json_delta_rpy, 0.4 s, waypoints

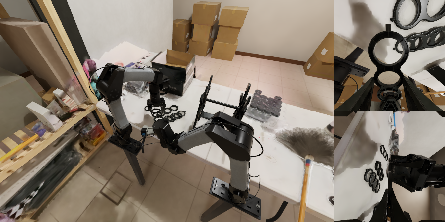R 155 154 124, 74 61 -28, 20 19 96, 6. L 210 206 114, -21 -17 -96, 65 -76 -1, 59. Camera -276 -107 706, 63 32 -71, 45 -89 0

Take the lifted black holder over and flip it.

{"right": {"position": {"x": -1.4, "y": 0.4, "z": 1.0}, "rotation": {"roll": -0.7, "pitch": -0.3, "yaw": 0.2}, "grip": 0.00}, "left": {"position": {"x": -0.1, "y": 0.0, "z": 0.3}, "rotation": {"roll": -0.8, "pitch": -0.5, "yaw": -0.2}, "grip": 0.78}}
